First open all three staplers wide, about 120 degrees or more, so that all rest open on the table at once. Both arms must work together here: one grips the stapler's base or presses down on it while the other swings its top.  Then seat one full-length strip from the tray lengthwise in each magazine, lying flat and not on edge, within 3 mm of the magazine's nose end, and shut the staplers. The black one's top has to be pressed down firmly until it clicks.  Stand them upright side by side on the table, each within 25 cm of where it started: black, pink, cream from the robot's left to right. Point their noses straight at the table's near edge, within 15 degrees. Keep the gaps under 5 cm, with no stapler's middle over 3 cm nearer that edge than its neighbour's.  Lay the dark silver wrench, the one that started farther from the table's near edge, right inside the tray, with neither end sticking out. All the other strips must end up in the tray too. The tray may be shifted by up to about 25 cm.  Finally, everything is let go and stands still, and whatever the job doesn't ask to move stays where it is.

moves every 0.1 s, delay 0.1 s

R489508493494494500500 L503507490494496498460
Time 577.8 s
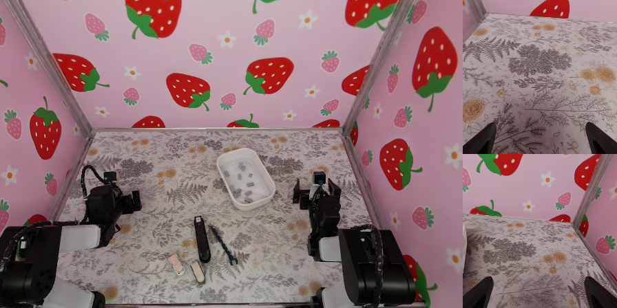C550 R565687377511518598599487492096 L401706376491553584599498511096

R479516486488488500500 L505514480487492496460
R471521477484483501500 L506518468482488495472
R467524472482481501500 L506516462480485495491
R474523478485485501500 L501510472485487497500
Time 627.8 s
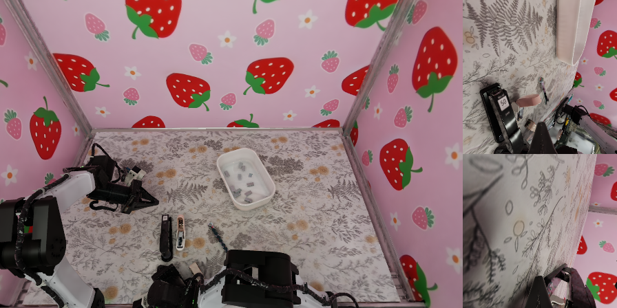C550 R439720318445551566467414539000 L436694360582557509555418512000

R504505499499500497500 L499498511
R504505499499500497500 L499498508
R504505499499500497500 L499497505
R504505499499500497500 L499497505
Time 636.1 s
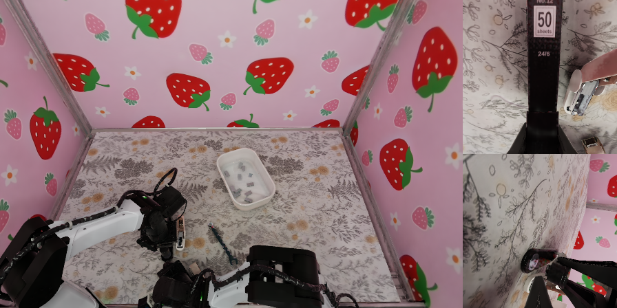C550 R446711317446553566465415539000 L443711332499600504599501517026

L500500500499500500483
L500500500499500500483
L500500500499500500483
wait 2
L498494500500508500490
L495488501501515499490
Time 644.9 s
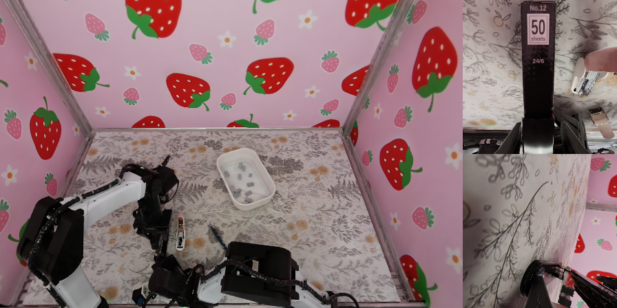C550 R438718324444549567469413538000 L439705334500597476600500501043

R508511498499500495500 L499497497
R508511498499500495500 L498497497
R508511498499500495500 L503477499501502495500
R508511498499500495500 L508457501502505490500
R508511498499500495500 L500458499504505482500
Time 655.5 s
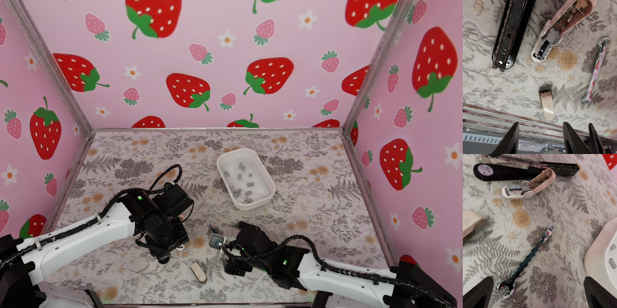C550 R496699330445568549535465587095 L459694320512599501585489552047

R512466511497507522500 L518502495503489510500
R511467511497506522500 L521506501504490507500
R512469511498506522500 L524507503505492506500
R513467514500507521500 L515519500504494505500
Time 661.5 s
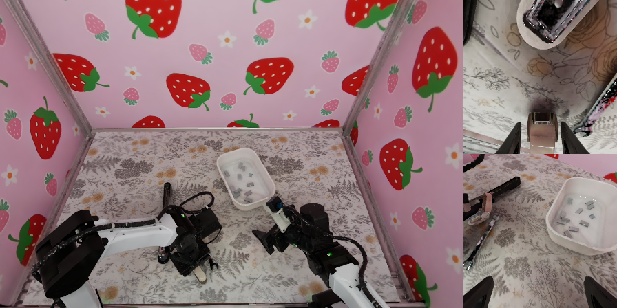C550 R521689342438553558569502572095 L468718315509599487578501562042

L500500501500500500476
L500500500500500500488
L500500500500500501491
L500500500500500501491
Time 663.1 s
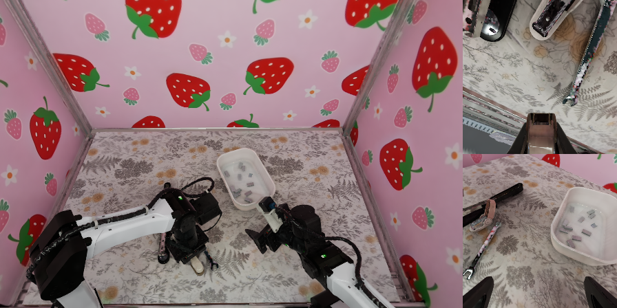C550 R515687342439550561569497572095 L468702318506599485579505561027

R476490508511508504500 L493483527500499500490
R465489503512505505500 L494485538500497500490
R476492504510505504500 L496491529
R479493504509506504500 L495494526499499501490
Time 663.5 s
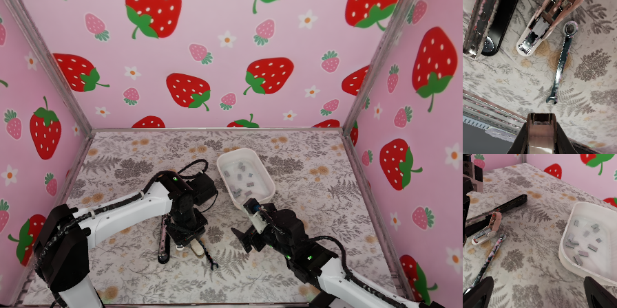C550 R502685342437544564568491573095 L467697331509599487576502564027

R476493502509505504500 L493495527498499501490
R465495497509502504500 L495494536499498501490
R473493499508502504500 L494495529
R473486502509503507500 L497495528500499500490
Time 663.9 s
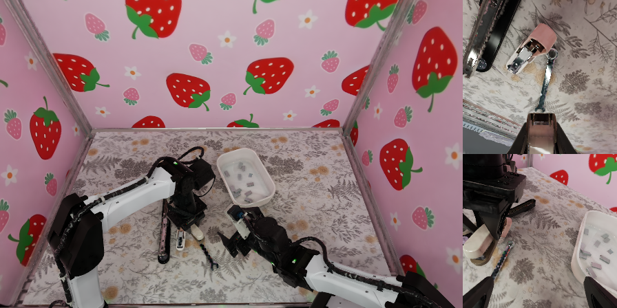C550 R493688339437543564566486574095 L466697341509599486574503567027

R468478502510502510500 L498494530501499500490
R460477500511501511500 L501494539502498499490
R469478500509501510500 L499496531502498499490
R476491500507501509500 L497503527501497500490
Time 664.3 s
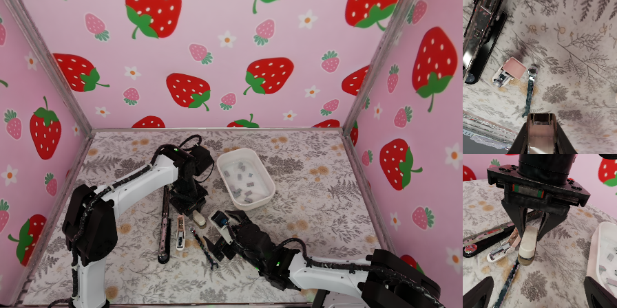C550 R483687338434538565564484575095 L467696351510599488573501569027

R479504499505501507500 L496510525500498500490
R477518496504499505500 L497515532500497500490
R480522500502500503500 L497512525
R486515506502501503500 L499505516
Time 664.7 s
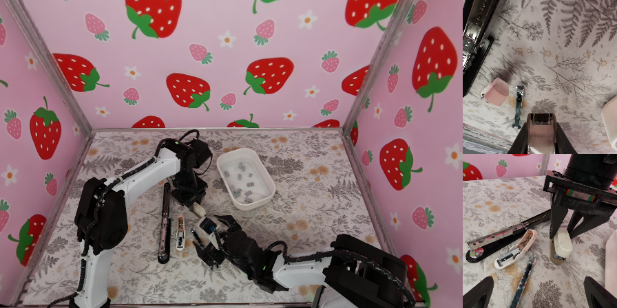C550 R475696336432538563561482577095 L465702361510599487570503572027

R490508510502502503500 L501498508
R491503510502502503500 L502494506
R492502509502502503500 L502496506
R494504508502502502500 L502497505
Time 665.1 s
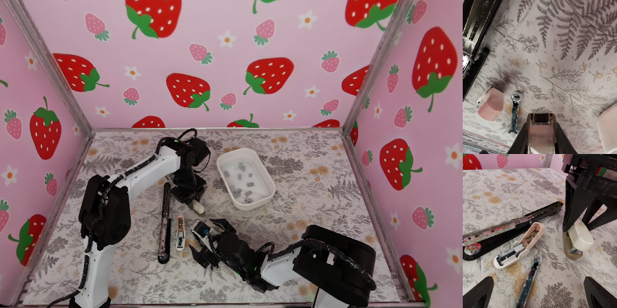C550 R472701338433540562561482577095 L465703362510599487569502572027

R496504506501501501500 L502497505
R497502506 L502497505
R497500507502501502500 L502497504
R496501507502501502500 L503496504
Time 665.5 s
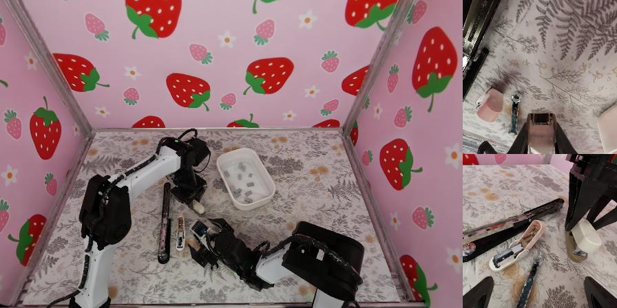C550 R471703340433541563561482577095 L465703362510599487570503572027

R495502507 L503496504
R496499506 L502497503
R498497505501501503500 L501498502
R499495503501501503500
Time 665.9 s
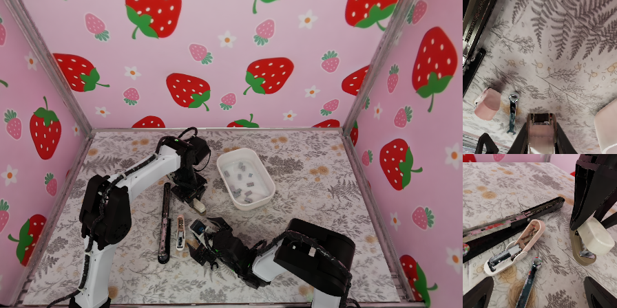C550 R470705341434541563561481577095 L465702363511599488570501572027

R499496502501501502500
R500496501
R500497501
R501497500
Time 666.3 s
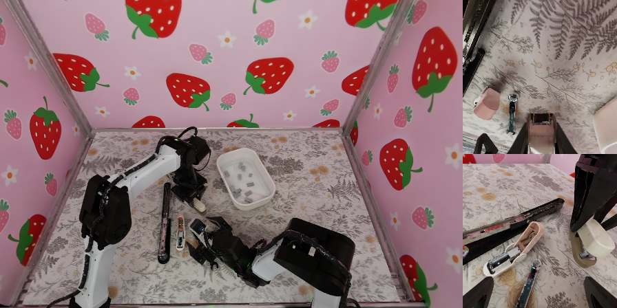C550 R469705342434540563561482577095 L466702363511599489570501572027

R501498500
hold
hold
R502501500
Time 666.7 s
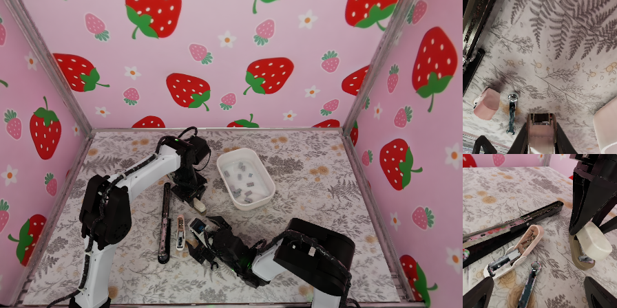C550 R469704342433539563562482577095 L466702363511599489570501572027

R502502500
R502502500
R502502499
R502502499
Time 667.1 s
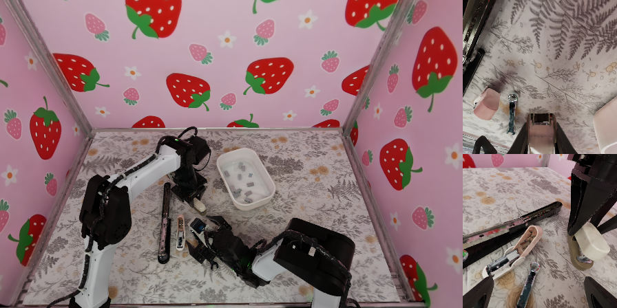C550 R469704342433539564562482576095 L466702363511599489570501572027

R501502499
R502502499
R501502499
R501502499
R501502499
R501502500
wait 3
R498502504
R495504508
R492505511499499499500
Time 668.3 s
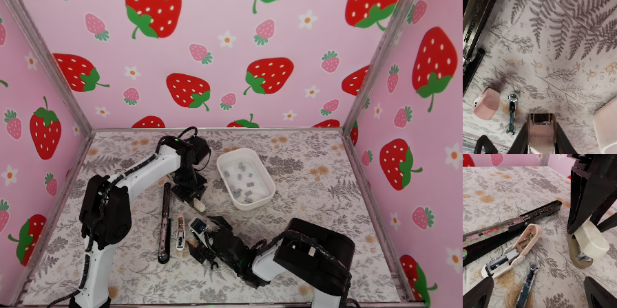C550 R470704342434539564562481576095 L466702363511599488570501572027

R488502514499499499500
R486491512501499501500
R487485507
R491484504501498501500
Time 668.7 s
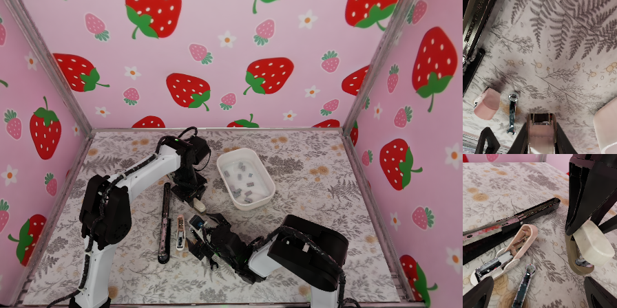C550 R468706345435541565563481575095 L466702363511599488570501572027

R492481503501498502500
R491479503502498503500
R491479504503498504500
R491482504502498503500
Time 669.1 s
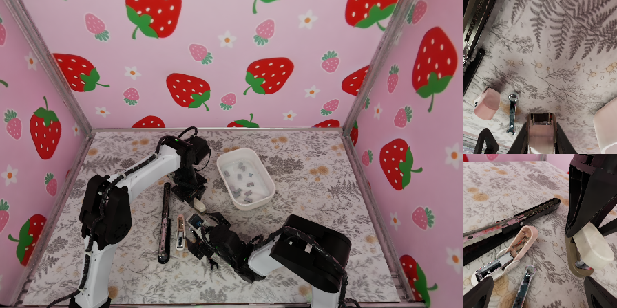C550 R468705346436541564563481575095 L466702363511599488570501572027

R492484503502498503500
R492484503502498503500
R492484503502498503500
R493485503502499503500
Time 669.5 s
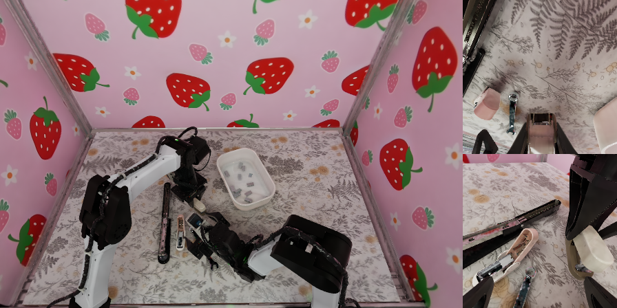C550 R467703346435541564563482576095 L466702363511599488570501572027

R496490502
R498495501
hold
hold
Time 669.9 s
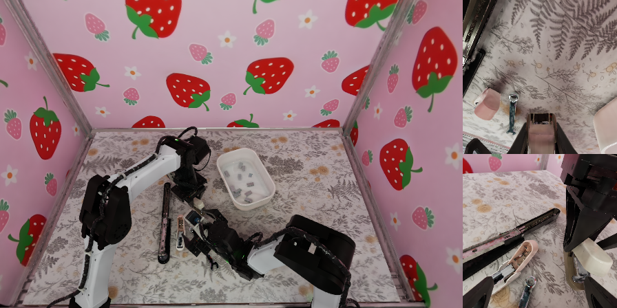C550 R466701346433539564563482576095 L465702363511599489570501571027

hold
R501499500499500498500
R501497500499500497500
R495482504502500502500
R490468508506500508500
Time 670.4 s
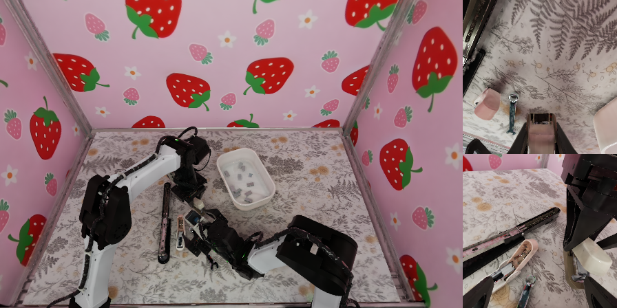C550 R466699346434539564562482576095 L465702363511599489570501571027

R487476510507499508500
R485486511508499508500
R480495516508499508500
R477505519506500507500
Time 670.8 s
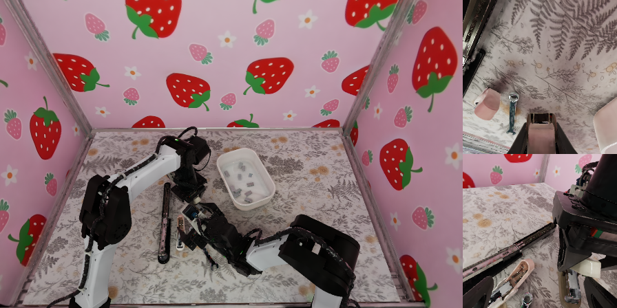C550 R463693349431531565563481575095 L465702363511599489570501571027

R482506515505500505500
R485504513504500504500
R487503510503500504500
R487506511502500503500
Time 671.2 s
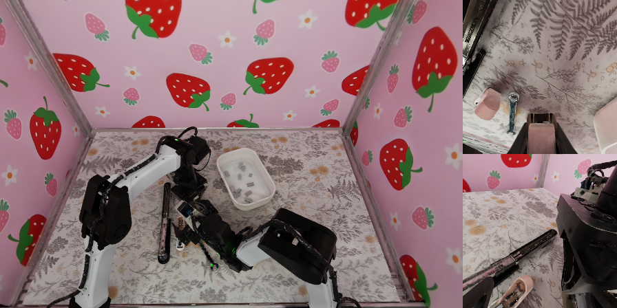C550 R457696354431527567564481574095 L465702363511599488570501571027

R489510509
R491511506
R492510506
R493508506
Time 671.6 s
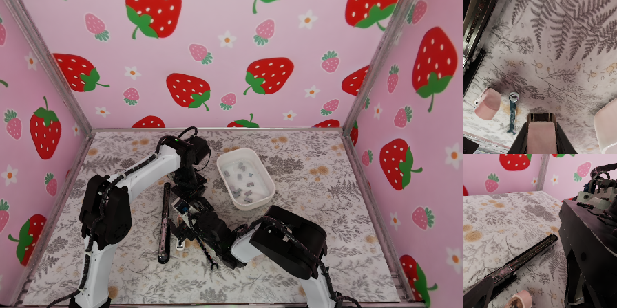C550 R454697357430525567565481574095 L465702363510599488570501571027

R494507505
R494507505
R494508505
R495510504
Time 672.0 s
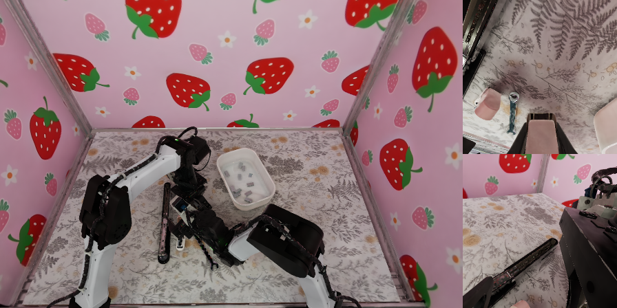C550 R452696359430523567565481574095 L465702363510599489570501572027

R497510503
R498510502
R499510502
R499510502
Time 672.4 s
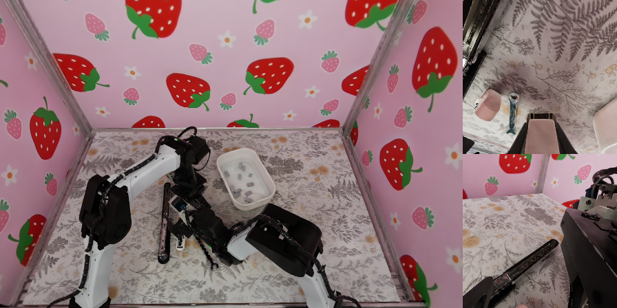C550 R452696359430523567565481574095 L465702363510599489570501572027

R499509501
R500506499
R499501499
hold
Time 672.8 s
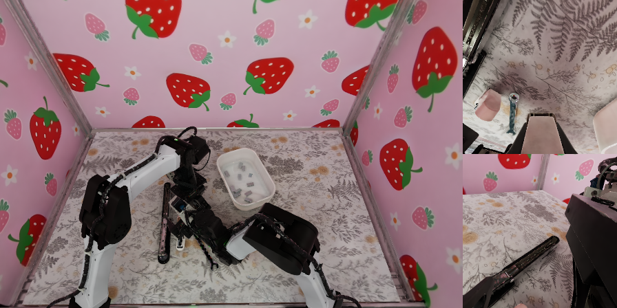C550 R452699360430525567564481574095 L465702363510599489570501572027

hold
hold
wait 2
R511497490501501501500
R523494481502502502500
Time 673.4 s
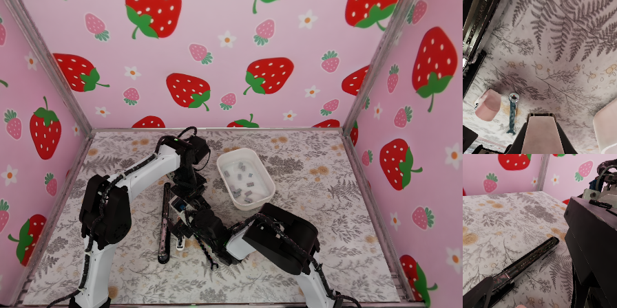C550 R452698360430524567565481574095 L465702363510599489570501572027

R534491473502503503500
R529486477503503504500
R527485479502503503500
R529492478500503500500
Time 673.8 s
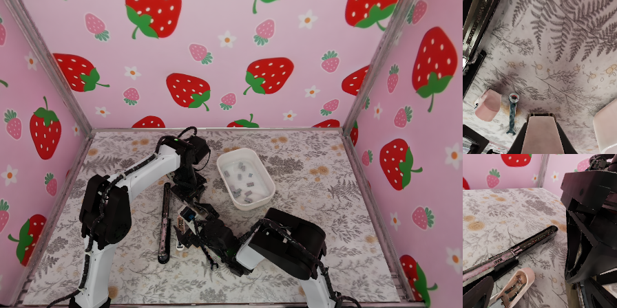C550 R459700353431524568565480574095 L465702364510599489570501572027

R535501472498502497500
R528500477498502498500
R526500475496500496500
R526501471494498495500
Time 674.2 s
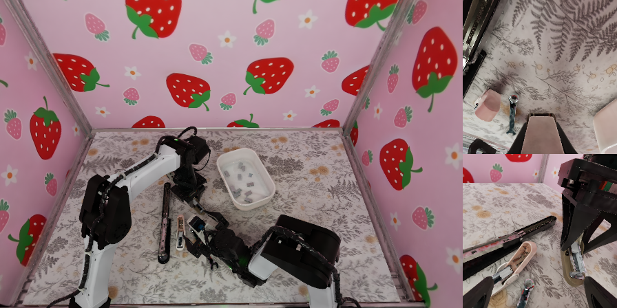C550 R467700345431528567564479574095 L465702364510599489570501572027

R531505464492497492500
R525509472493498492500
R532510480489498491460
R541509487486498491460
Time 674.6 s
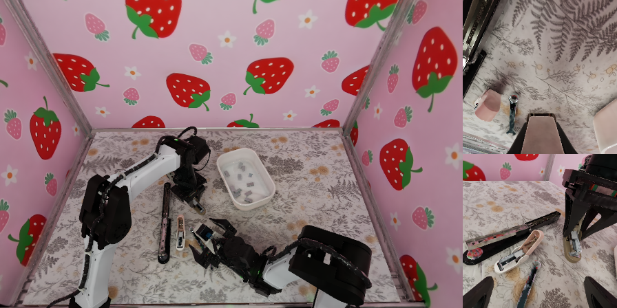C550 R473698336429532563560479577086 L465702364510599489570501572027

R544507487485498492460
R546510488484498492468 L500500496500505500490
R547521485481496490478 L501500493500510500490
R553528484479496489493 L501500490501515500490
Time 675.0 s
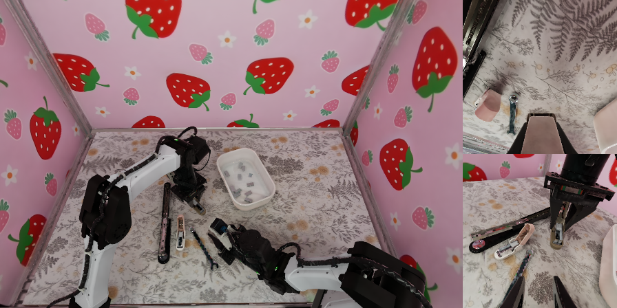C550 R486692336430538560560486579025 L465702363510599489572501570027

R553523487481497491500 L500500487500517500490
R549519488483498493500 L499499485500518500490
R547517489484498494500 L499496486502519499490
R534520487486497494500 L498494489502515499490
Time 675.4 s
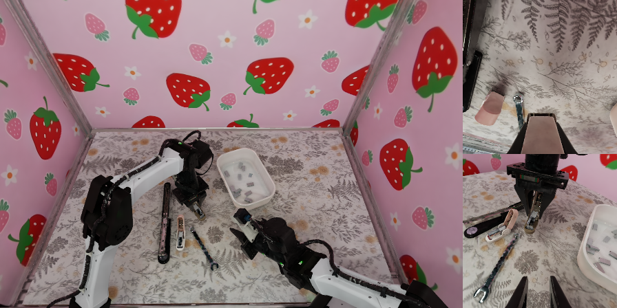C550 R500690339432544559563493578024 L466704360508599485581502559027

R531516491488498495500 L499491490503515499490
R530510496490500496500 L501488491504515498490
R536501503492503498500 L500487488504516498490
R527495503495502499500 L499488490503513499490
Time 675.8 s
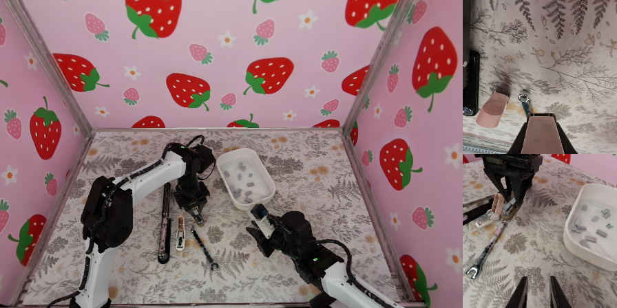C550 R512692340437551558567498574024 L467705356506598483589503546027

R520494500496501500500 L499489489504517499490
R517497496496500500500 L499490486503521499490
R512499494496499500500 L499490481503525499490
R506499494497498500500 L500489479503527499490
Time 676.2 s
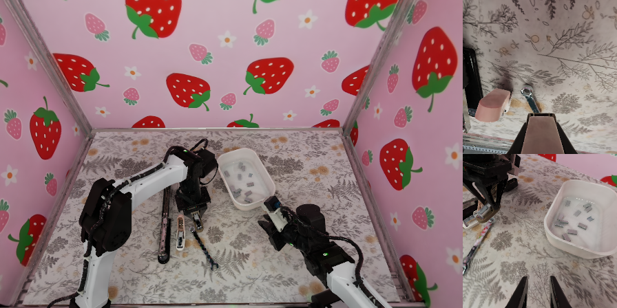C550 R522689344441552562572500569024 L468705351504598481596502528027

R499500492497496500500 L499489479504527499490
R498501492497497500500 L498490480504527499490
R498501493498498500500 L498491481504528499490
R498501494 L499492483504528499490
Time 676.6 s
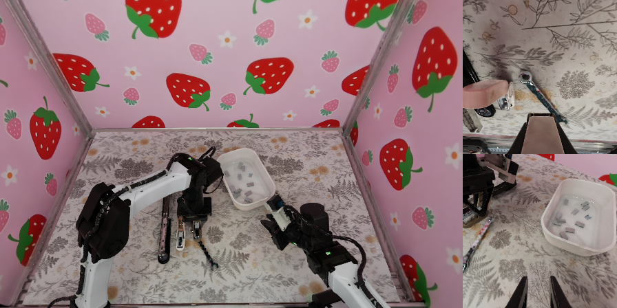C550 R522689343440553560571501570024 L469704343499598481600501501027

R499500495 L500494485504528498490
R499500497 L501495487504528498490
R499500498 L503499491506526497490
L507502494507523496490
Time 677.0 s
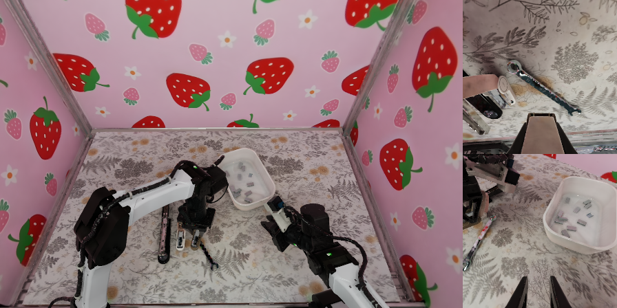C550 R522690342440553559571501571024 L470705338496598481597500477027

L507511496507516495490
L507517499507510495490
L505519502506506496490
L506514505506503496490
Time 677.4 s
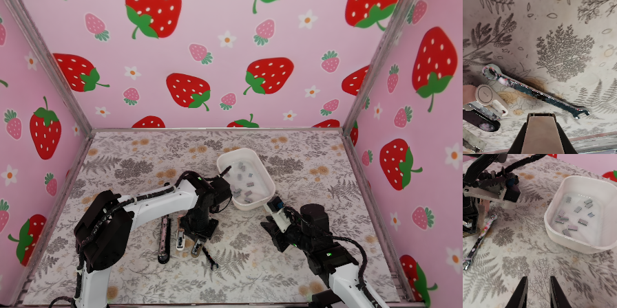C550 R522690342439554559570502571024 L471711334495598483593499462027

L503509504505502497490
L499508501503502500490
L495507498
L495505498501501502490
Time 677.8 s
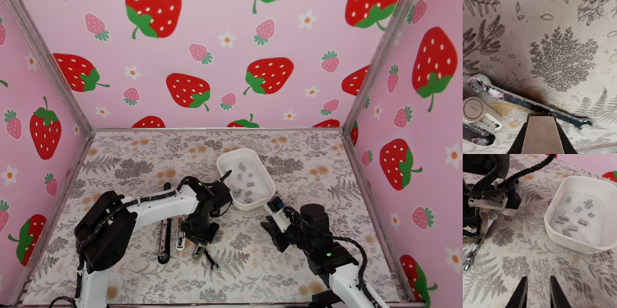C550 R521690342439554559570502571024 L472715334496599485592498461027

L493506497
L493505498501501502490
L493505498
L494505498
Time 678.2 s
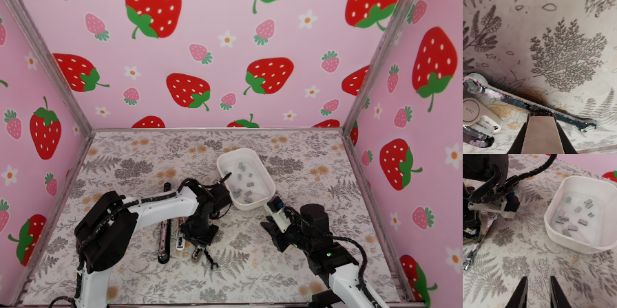C550 R521690342439554559570502571024 L471716333495599484592498461027

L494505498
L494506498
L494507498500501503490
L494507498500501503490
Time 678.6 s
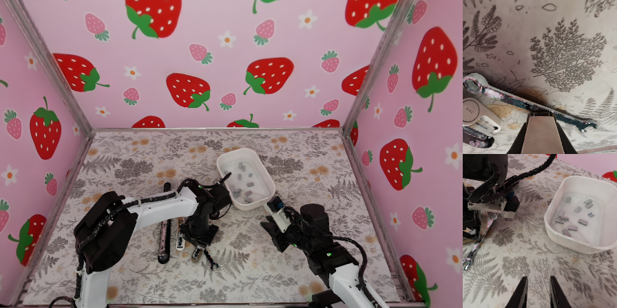C550 R521689342439553559570501571024 L471716333496599485592498460027

L493507498500501503490
L494507498500501503490
L494507498500501503490
L494507498500501503490
L494507498
L494507498
L494507498
L494507498
L494507498
L498493500499493503490
L501480503499484504490
L507480509499477504490
L513484516500472502490
L514493517499470502490
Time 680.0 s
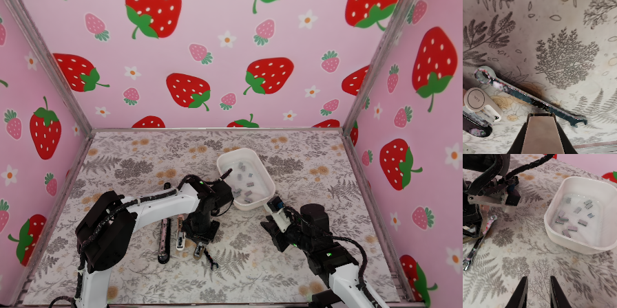C550 R521689342439553559570501571024 L473712334496599485596500471027

L512498516498468503490
L513498518498467502490
L515496519499467501490
L517496521500470499490
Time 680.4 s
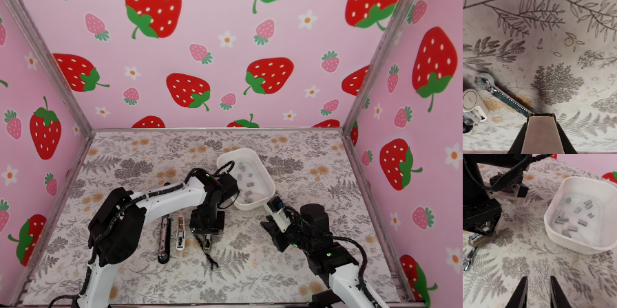C550 R521689342439553559570501571024 L478712340498599484600502498027

L517497521501474498490
L515498519501478497490
L510497514500484497490
L506502510500488498490
